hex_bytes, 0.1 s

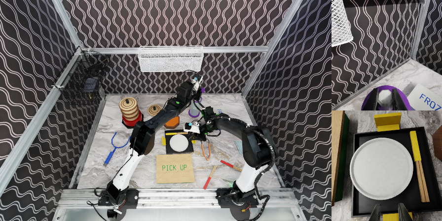R 143 810 435, -64 77 -2, 1 4 100, 22. L 198 615 671, 62 17 76, 78 0 -63, 18. Camera 879, -1 78 62, 100 1 0

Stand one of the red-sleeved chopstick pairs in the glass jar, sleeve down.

7CA7B57C97D47CF8D7C28800800800800800800D96
